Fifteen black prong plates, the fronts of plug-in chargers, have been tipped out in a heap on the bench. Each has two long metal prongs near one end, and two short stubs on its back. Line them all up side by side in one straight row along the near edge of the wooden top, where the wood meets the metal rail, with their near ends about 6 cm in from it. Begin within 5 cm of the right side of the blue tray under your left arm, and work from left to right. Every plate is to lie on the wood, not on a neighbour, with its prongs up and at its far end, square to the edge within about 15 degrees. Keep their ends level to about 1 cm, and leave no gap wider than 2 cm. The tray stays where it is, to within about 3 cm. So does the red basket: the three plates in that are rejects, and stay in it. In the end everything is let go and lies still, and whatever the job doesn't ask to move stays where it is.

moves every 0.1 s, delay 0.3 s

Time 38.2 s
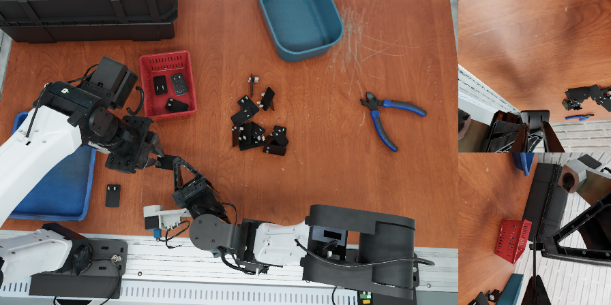C574 R477686298448517584476403505002 L469685298545588487526500597014

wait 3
R500499500500500500516
R500499500500500500516
R500499500500500500512
hold
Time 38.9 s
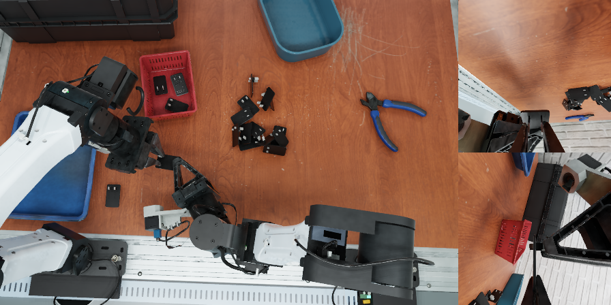C574 R477686298448517584476403505003 L469686299545588487526500597014

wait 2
R503499495
R506497490
R514495478 L499497499
R524492471 L497496499499499500500
R526492477499503501500 L497495499
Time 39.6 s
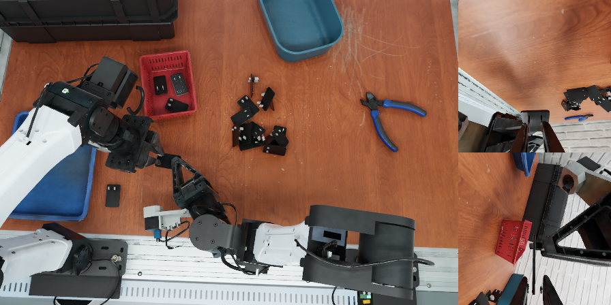C574 R476686298447518583475403505016 L468686299545589488526500597014

R521494491499504502500 L493491499501504501500
R515498502499505502500 L488486499503508501500
R513502505500505500500 L486489498507514503500
R512502505500505500500 L486493497510519504500
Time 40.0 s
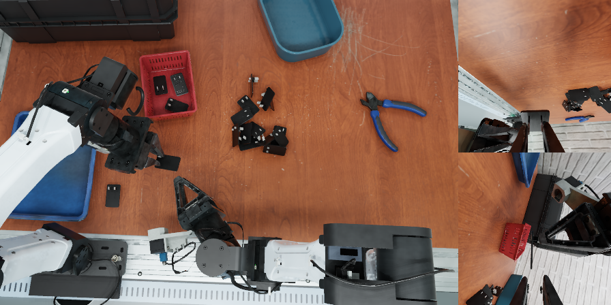C574 R479684288444518581475403504016 L468686298544589487526501596014

R512502506500504500500 L487499494511524505500
R511502505499504500500 L487503493511525506500
R509501504499503500500 L487506492510527506500
R505498502 L486509491510527507500
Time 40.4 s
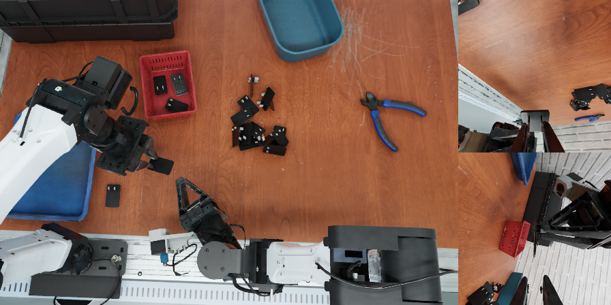C574 R480684288445517582476403504016 L465685297541590486537498593014

R502497502 L487510490508528507500
R501499501 L487510490508528507500
L488510491508528506500
L487511491508528506500
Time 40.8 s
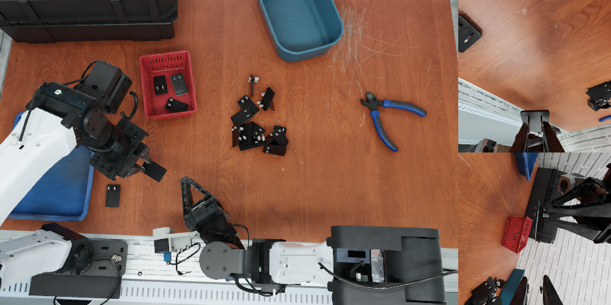C574 R482684288447518583476403506016 L462687295533593486558492581014

L488511492507529506500
L488510494507529506500
L489511495507529506500
L489512495506529506500
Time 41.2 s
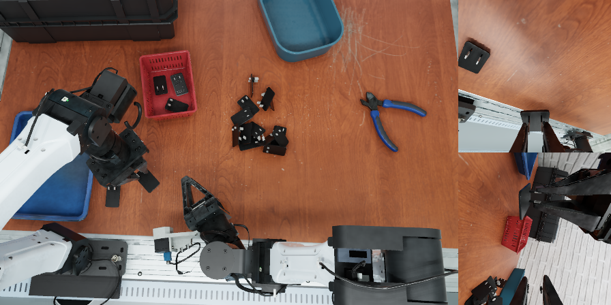C574 R482684288447518583476403506016 L459690291524596484577491563014

L489513495505529506500
L490513497505529506500
L491514498504529506500
L492515499503529506500
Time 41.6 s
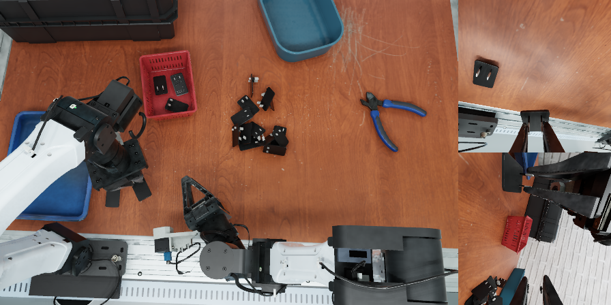C574 R482684288447518583476403506016 L456694288515597483591493540014

L493517501502526505500
L494518502502523504500
L496518503502516503500
L498516504502510502500
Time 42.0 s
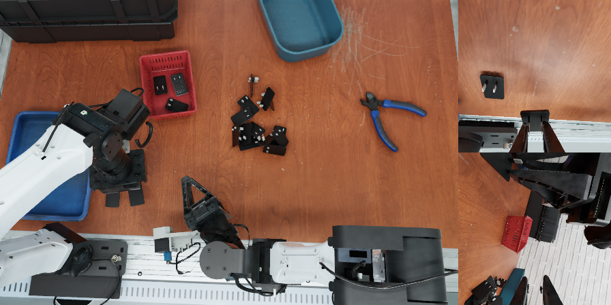C574 R482684288447518583476403506016 L454698286506598482599497515014

L499512505502506501500
L498510505502504501500
L496509505502503501500
L494509504
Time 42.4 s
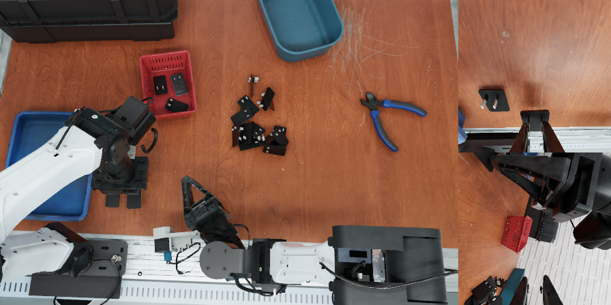C574 R482684288447518583476403506016 L452703285501598482600499501014

L493509504
L492508504
L493506505
L495504504
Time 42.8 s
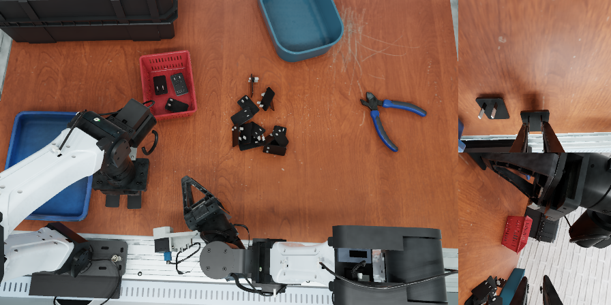C574 R482684288447518583476403506016 L452705285501598483600499499014

L497503504
L497502503
L497502502
L497502502
